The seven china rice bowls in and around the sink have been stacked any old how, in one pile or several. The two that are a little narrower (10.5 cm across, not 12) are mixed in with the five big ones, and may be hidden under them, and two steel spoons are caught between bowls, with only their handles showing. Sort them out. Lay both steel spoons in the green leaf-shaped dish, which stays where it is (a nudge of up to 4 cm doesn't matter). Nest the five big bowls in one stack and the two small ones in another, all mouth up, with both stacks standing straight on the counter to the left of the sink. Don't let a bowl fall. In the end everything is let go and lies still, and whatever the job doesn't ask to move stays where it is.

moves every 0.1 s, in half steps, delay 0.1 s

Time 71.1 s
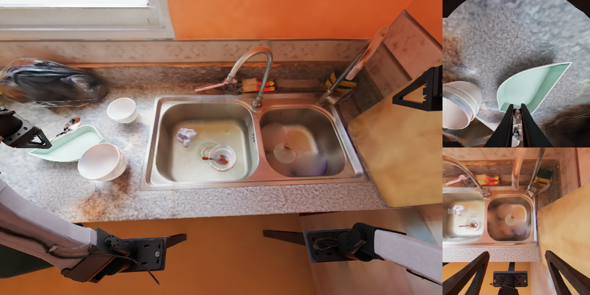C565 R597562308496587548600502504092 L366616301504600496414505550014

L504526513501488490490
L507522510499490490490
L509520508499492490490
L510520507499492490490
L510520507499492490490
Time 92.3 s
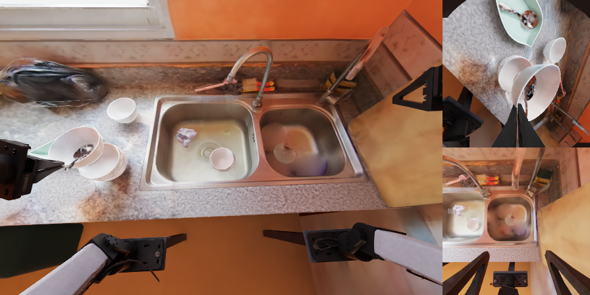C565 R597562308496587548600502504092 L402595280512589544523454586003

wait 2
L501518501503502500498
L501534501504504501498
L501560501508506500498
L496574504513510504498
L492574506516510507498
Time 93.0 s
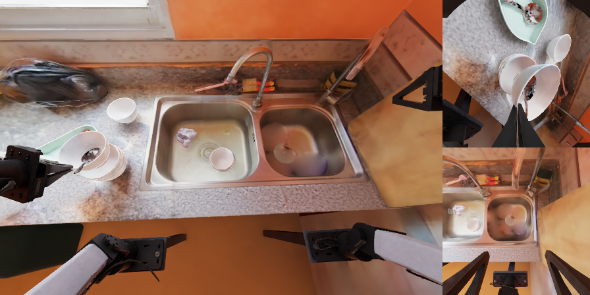C565 R597562308496587548600502504092 L404602279515588545523453585003

L487564510517510508498
L484544513516508510498
L483532514513506510498
L486516511510506507498
L490508507506504506498
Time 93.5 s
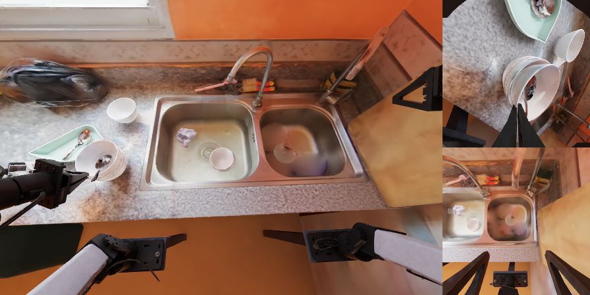C565 R597562308496587548600502504092 L404615279515586550527448581003

L493502504
L496502504
hold
hold
L500502500500502500532
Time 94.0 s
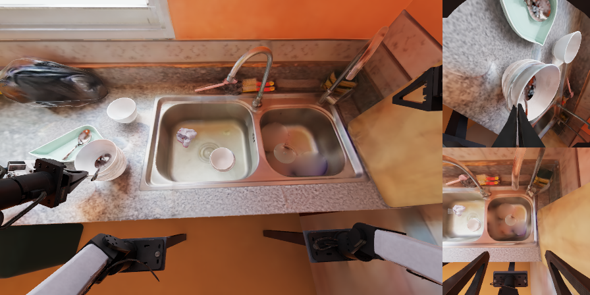C565 R597562308496587548600502504092 L403615280514585551528448580003

L500502500501502499532
L500504497499500499522
L499508493
L500508492493498499500
L500508492493498499500
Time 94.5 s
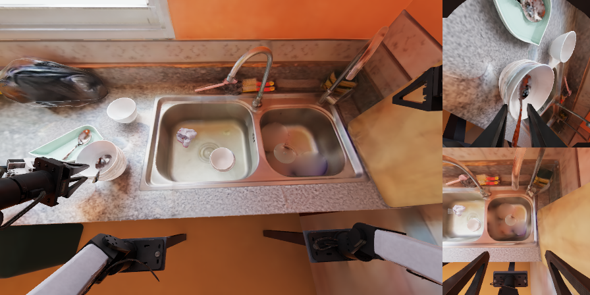C565 R597562308496587548600502504092 L403614281514584553529445578033

L497486486493498499500
L497464480493498499500
L498444476490508504500
L507430476489518511500
L517446477483530517500
L527464476477536520500
L532478476475542523500
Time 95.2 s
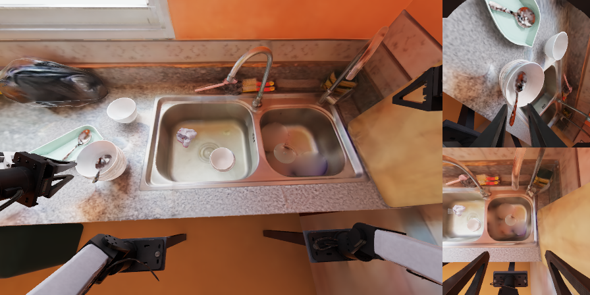C565 R597562308496587548600502504092 L402604279513586549540450577033

L531482477475544526500
L525480477476544527500
L524480479475542528500
L521478479476542530500
L520478480476542530500
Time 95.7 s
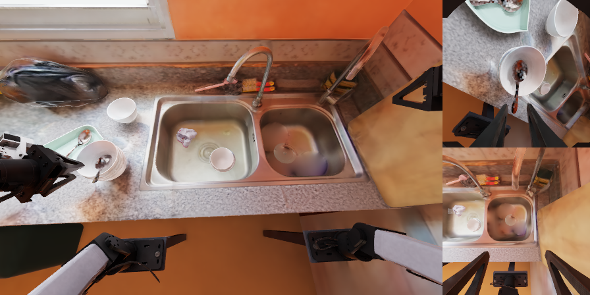C565 R597562308496587548600502504092 L408602279513593534567467567033

L517478477476542530500
L515476479478542531500
L514478477476540533500
L514478477476540533500
L508486477477536528500
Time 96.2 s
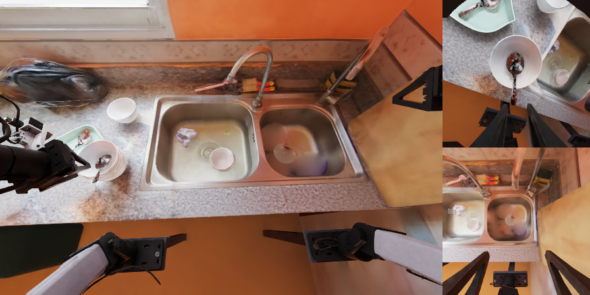C565 R597562308496587548600502504092 L413599280505598522587485547033

L504492479480530526500
L498496479483520523500
L497496483487512516500
L494494483490506513500
L494494483492502509500
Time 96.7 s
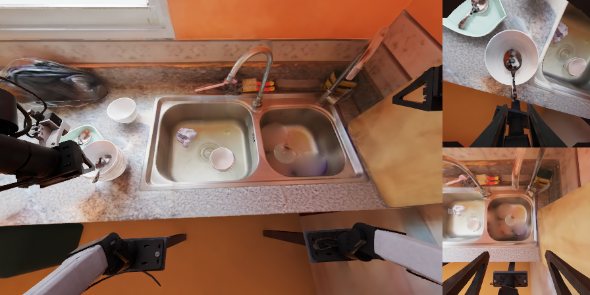C565 R597562308496587548600502504092 L414599279499599516593495536033

L496494484493502507500
L497494486493502507500
L499494487494502506500
L499494493
L497492497
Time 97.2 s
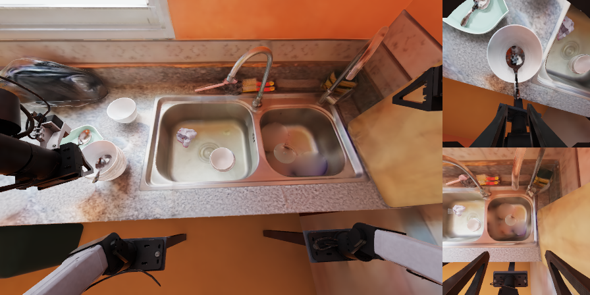C565 R597562308496587548600502504092 L414599277497599512594499535033

L499492501
L500494503
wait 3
L503518500501496499500
L503536500501492499500
L504562499501488499500
